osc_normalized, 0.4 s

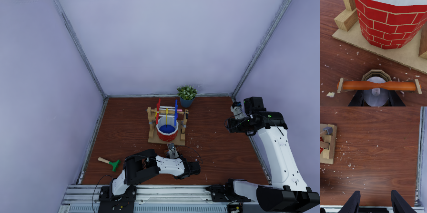R 266 -313 268, 40 0 -92, 2 -100 0, 49. L 211 7 41, 77 24 -59, 31 -95 1, 35. Camera -104 50 895, 64 3 -77, 1 -100 -3

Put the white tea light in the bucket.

[0.000, 0.000, 0.000, 0.000, 0.000, 0.000, -0.08, 0.011, 0.011, -0.052, 0.009, 0.004, 0.004, 1.00]
